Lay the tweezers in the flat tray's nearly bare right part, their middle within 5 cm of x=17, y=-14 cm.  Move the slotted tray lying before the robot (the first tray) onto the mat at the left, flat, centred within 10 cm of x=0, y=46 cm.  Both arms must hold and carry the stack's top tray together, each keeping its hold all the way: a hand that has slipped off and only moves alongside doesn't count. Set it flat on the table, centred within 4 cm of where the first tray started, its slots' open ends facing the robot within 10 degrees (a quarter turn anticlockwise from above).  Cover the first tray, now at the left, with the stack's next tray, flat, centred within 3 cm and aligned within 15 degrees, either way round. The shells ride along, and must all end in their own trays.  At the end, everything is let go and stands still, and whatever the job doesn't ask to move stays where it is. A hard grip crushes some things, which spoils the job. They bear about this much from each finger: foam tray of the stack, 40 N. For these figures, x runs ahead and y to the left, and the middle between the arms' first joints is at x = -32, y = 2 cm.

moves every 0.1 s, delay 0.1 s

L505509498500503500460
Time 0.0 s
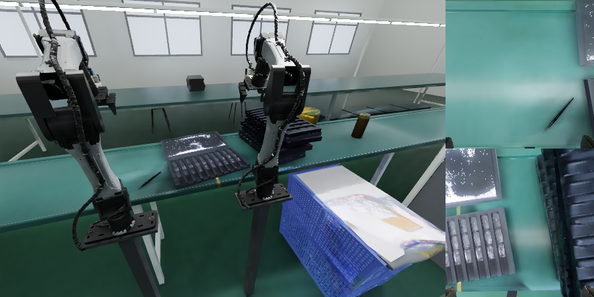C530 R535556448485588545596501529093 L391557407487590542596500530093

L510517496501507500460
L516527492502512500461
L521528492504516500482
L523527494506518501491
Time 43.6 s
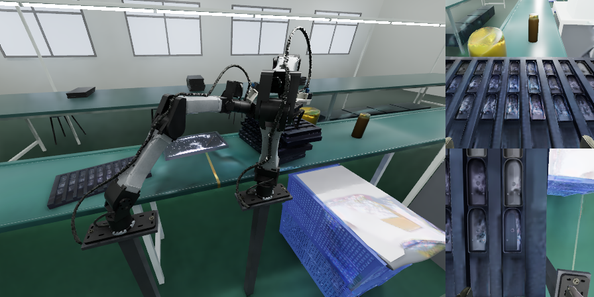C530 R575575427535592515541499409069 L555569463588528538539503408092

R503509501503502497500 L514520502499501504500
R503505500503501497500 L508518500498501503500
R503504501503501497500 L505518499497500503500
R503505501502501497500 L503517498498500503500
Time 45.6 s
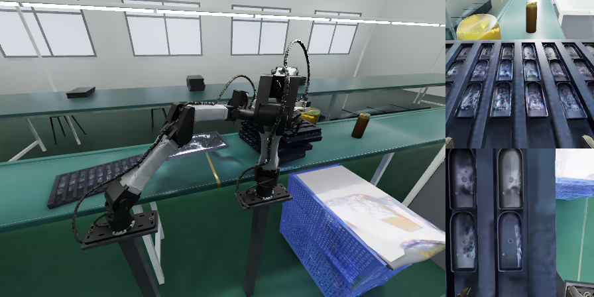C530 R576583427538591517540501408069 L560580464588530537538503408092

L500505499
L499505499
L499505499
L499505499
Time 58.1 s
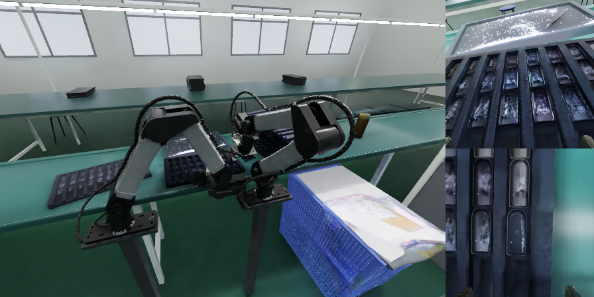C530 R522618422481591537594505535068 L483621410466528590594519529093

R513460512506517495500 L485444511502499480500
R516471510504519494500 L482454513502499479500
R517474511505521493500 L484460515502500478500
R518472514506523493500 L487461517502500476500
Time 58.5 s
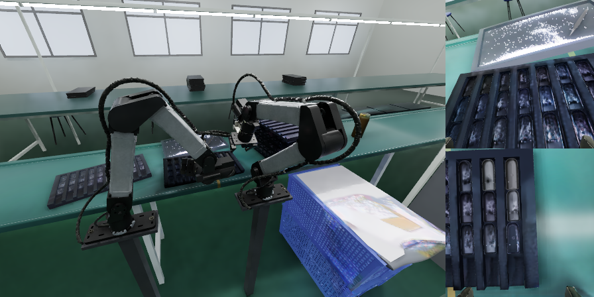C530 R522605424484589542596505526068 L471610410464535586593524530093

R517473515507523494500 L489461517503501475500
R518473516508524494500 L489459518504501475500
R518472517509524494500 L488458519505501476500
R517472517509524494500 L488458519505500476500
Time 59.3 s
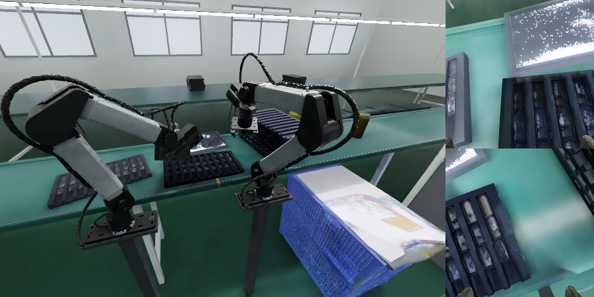C530 R526589428503587549600502492068 L446601414466555576594519528093

R521472517510524493500 L480457512507499481500
R522473517510524493500 L479457511508499482500
R524474516510524493500 L478455509509498482500
R526474516511524493500 L478453508510497482500
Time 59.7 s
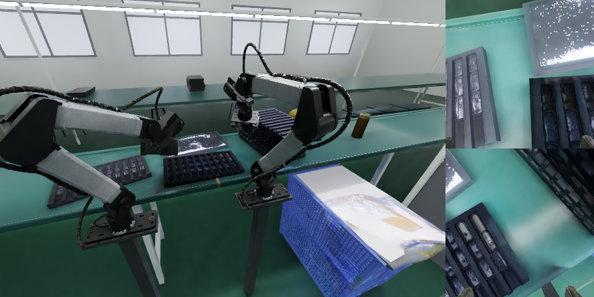C530 R529583430513585550597500474068 L434597413467564569594517530093

R527475516511523493500 L478452509511497483500
R530476516511523492500 L478447509513496483500
R533477516510524492500 L477444509515496484500
R533479516510523492500 L478444509517496486500
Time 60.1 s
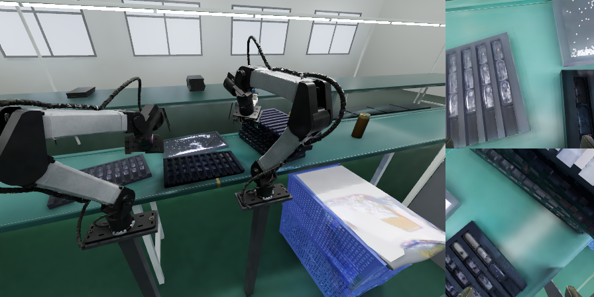C530 R533578433524583550590500457068 L422595409467573560593515534093

R536481515510523491500 L476445507518495488500
R539482515510522491500 L475445506518495489500
R540483515509522491500 L474444506519495490500
R543485515509521491500 L472442505520495492500
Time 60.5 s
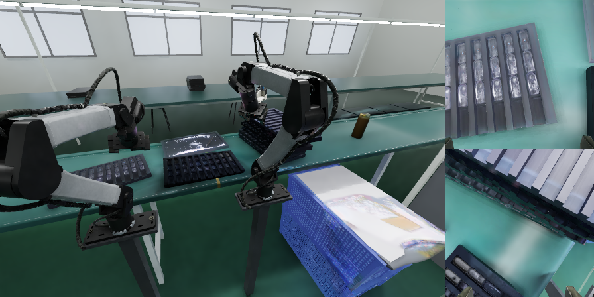C530 R541575435535581547580500440068 L410592403468579553591510540093

R546488515509521490500 L471443505520495494500
R547490515509520490500 L471443505520495496500
R548491517509519489500 L469443505520495498500
R548493517508519489500 L466442505520495500500
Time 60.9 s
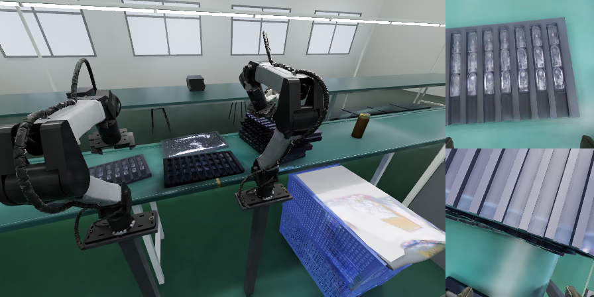C530 R553573436545579541566502425068 L400589397470583546588505548093

R548496516506518489500 L465443506520495502500
R549497516505518489500 L463443506519496504500
R550497515505518489500 L461445506517497506500
R550496515505518488500 L459445505517496507500
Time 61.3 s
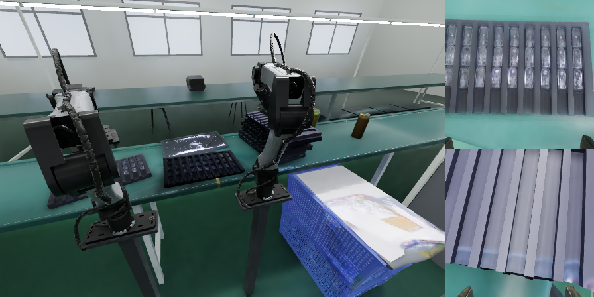C530 R566573439553577535552503415068 L389585390472586543583499556093

R537496512504513489500 L456444505516496509500
R524495510503508489500 L454444503515496511500
R515494507503505490500 L453444503515496513500
R514494506502504491500 L452445501514495514500
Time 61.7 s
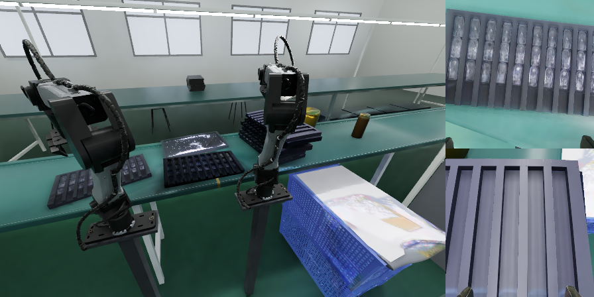C530 R573574441558575531543504410068 L378582385476589539579495561093

R513495505501504491500 L451446500512495514500
R513495504501504491500 L451447500511495515500
R511496503501504492500 L459451504511496516500
R510497501500504493500 L464453504510496516500
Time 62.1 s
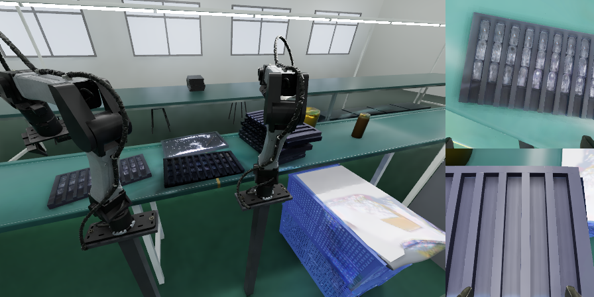C530 R575573442560573531542504409068 L368578380477590537575493565093

R508497500500503495500 L466454505510496517500
R505497499500502497500 L463453504510495517500
R502498499 L464454505510495518500
L467455506510495518500
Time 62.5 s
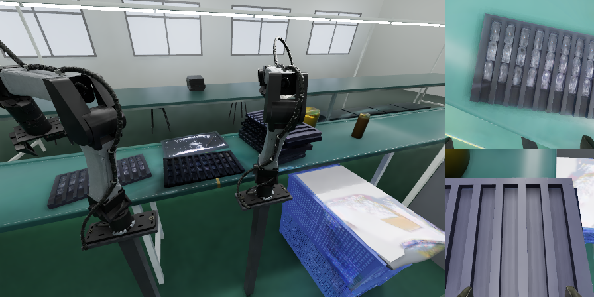C530 R577572443565570530540502408068 L363576378478591535574492567093

L469456507510495518500
L470456507510495518500
L469457507509495518500
L469457507509495519500
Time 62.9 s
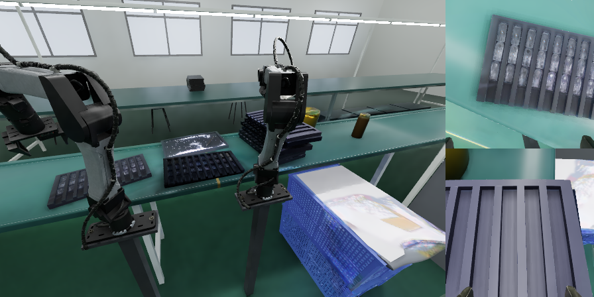C530 R577572442565570530540502408068 L360575377478591534573492568093

L470457507509495519500
L472458507509495519500
L474458508509495519500
L475459509510495519500
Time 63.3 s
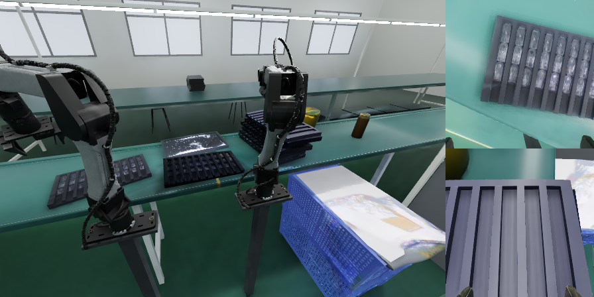C530 R577572442565570530540502408068 L359575376479592534573492568093

L475459509510495519500
L475459510510495519500
L475459510510496519500
L477462510509496518500
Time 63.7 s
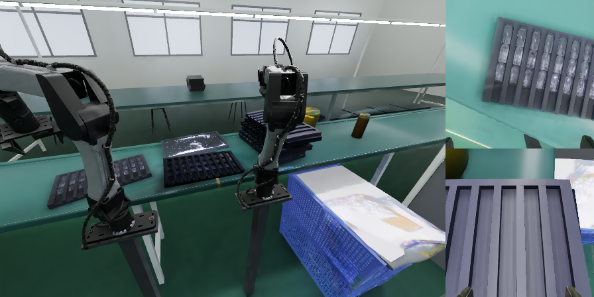C530 R577572442565570529540502408068 L358573376477591534572493569093

L480470508508497516500
L484479506506498512500
L486487505504499509500
L488492504502499506500
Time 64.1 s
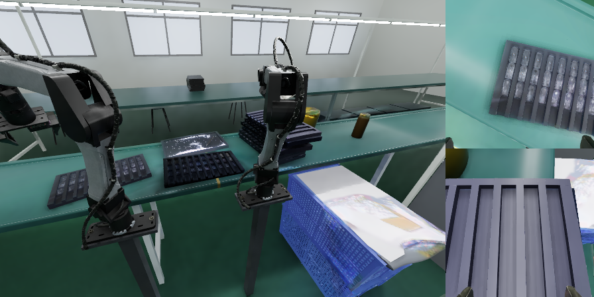C530 R577572442565570529540502408068 L355566377467586539571496570093

L491496503501500504500
L494498502
L497500501
hold
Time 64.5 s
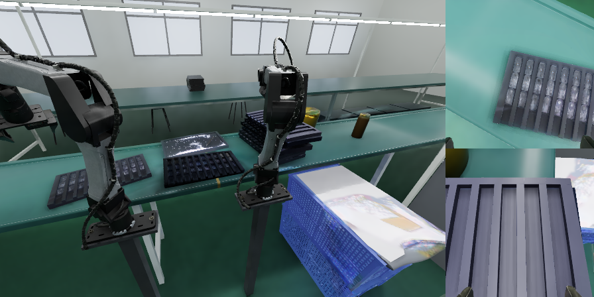C530 R577573442565570530540502408068 L352564378463583541571497571093

hold
L500502500
L500502500
L501502499
L501502499
L501502499
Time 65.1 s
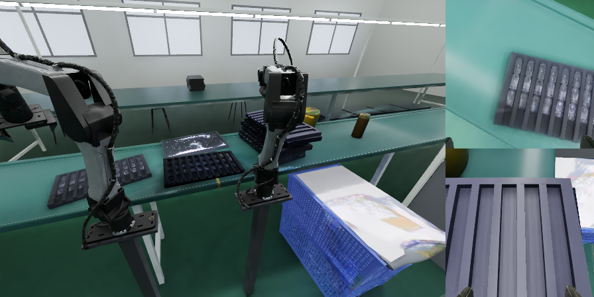C530 R577572442565570530540502408068 L352564378462583541571498571093

L501502499
L501502499
R502511501501500500525 L501502499
R503521501501500500525 L501501499
R502522501501500500514 L501501499
R502523501
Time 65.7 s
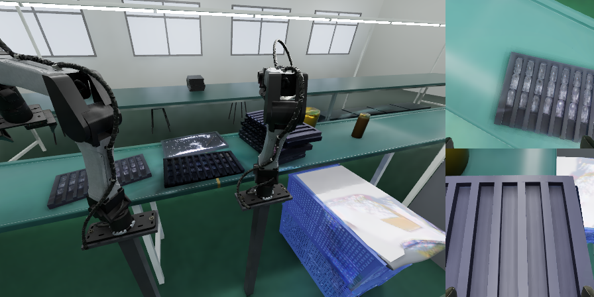C530 R577575442565570530540502408093 L352564378463583540571498570093

R502518503
R502517502
R501516501
R501514501
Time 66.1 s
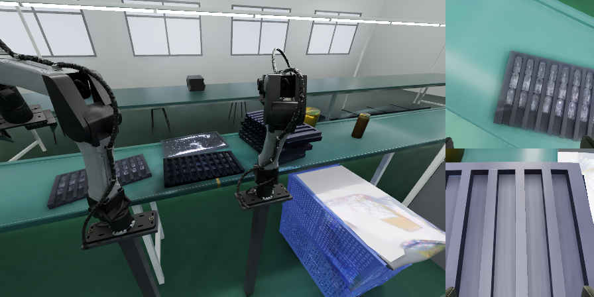C530 R577581443565570530540502408093 L352565378463584540571498570093

R501513501
R501513500
R501513500
R501513499
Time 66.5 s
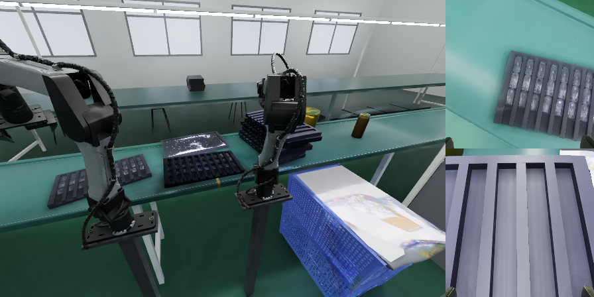C530 R577584443565570530540503408093 L352565378463584540571498570093

R501511499
R501508499
R501506499
R501505499
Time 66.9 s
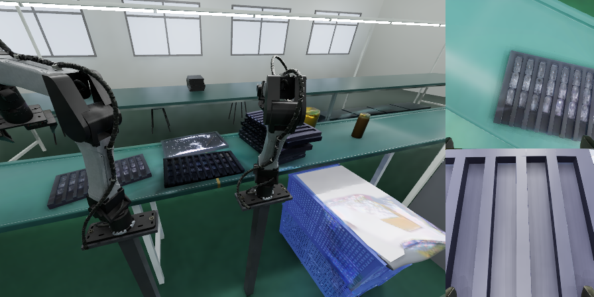C530 R577586443565570530540503408093 L352565378463584540571498570093

R501505498
R501505498
R500502499
hold
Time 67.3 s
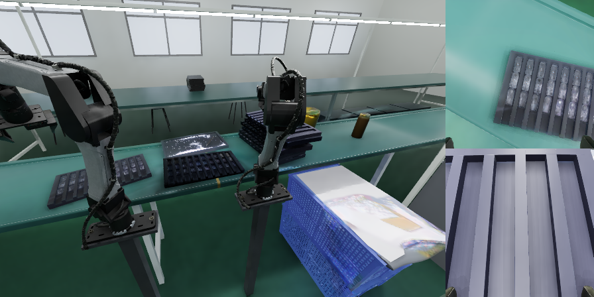C530 R577587443565570531540503408093 L352565378463584540571498570093

hold
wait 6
R500501500500500500495
R500502500500500500495
R500501500500500500491
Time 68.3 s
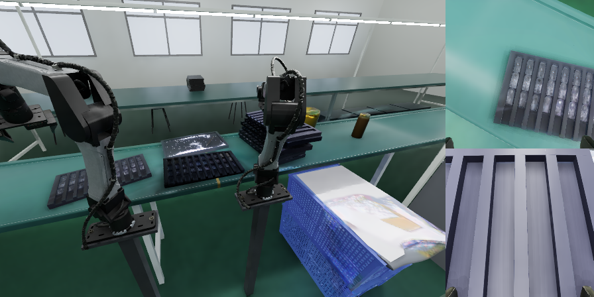C530 R577587443565569531540503408090 L352565378463584540571498570093

R499501501500500501491
R499501502501499501491
R499501502501499501491
R498501502501499501491
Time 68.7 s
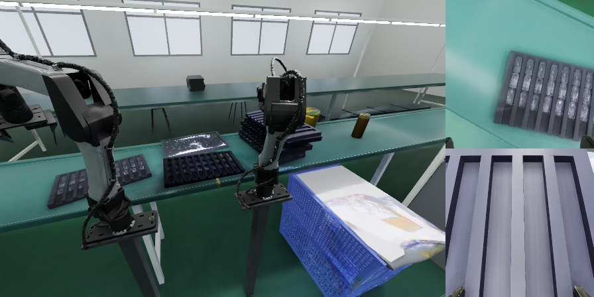C530 R578587442566569530540502408079 L352565378463584540571498570093

R499501501501500501491
R499501501501500501495
R499501501501500501495
R499494501501500501495
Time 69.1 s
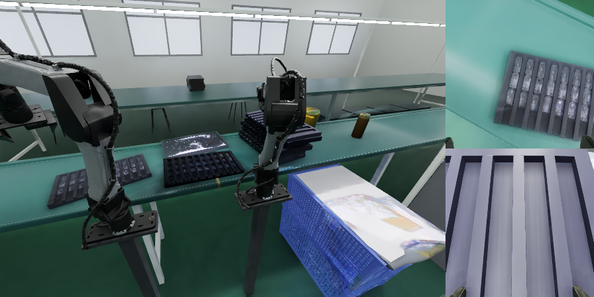C530 R578587442566569530540502409078 L352565378463584540571498570093

R499486501501500501506
R499475501
R499463501
R501466501
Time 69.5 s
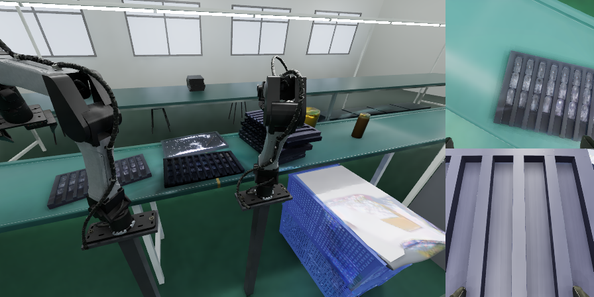C530 R577585442563571531541503409078 L352565378463584540571498570093

R503474500501502498500
R504486497500502497500
R505488497499502497500
R505486499501502496500
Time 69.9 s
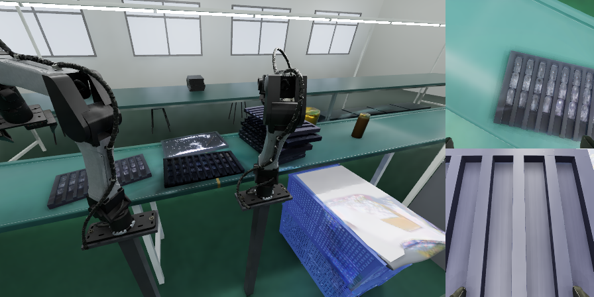C530 R576581443562572531542503409078 L352565378463584540571498570093

R506486500502503496500
R506486500502503496500
R506489500502502496500
R505493499501502497500
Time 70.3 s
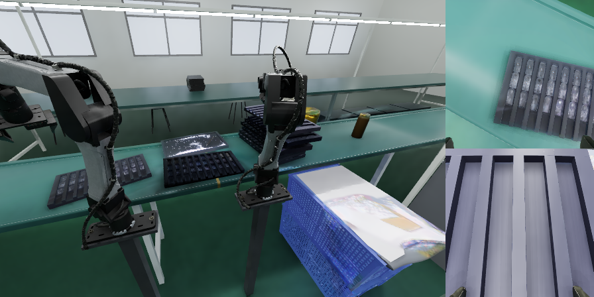C530 R576579443562572532542504409078 L352565378463584540571498570093

R503497499
R502498499
hold
hold
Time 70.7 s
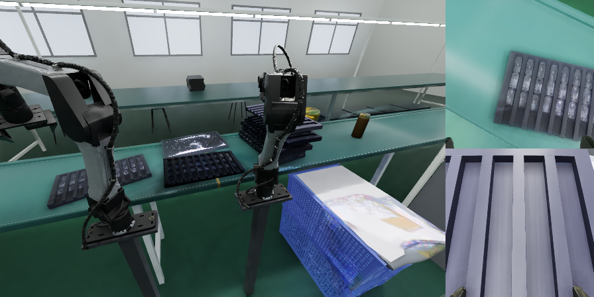C530 R577578443564570531541503409078 L352565378463584540571498570093

hold
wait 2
R485500497500495500500
R470500493500490500500
R473500492500491500500
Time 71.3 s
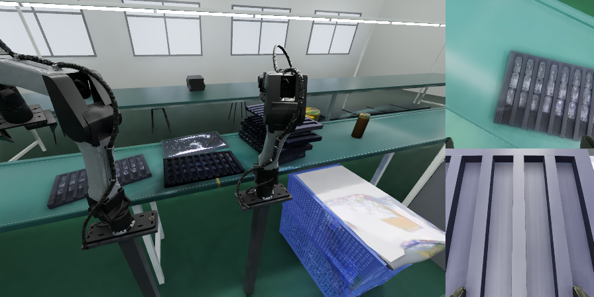C530 R576577443564570532542503409078 L352565378463584540571498570093

R468502488500489500500
R467507485498489500500
R460510483496487499500
R456511483496486500500
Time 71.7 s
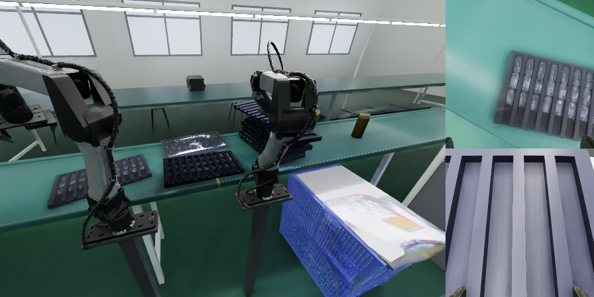C530 R564575441559569543554506416078 L352565378463584540571498570093

R459510482496487499500
R461510482496488498500
R462509482497488498500
R462508483497489498500
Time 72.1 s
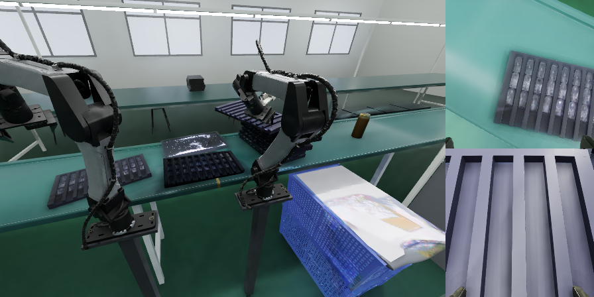C530 R548575438549569553569506428078 L352565378463584540571498570093

R463507485498489498500
R463506487498489497500
R463503490499489497500
R463500491500489497500
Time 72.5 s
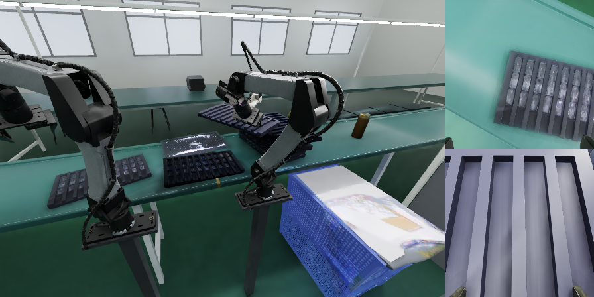C530 R534577435540570559580505440078 L352565378463584540571498570093

R462500492500488497500
R462501493500488497500
R462501493500488497500
R462502494500488497500
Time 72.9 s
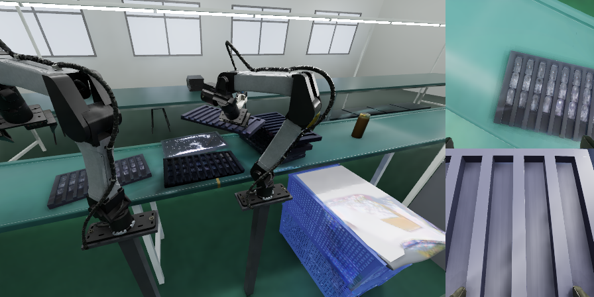C530 R519577433530570564588505453078 L352565378463584540571498570093

R461503493501487497500
R460504494501487497500
R459506494501487497500
R457506494501488498500
